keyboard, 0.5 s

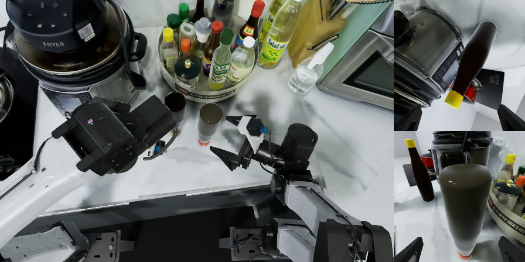R 109 671 261, -88 17 45, 46 4 88, 94. L -167 557 218, -41 76 50, -23 45 -87, 95. Camera 802, 6 93 37, 100 -6 0

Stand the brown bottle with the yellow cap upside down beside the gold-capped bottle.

R> d37 r56 s12 i3 e2 j1 L> d16 f59 s25 k9 e18 j23
